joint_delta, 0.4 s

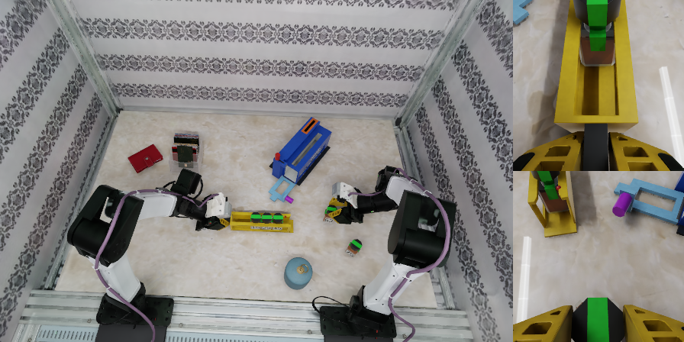R joints -14 107 62 -53 -50 -99, 308 -250 68, 10 76 -64, 99 -14 -1, 30. L joints -21 103 45 -9 46 60, 272 79 30, 1 -76 -65, -100 -1 -1, 12. Camera -121 -27 954, 53 2 -85, 5 -100 1

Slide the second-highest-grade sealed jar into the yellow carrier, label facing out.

R589419461520500564470 L500500500500500500488
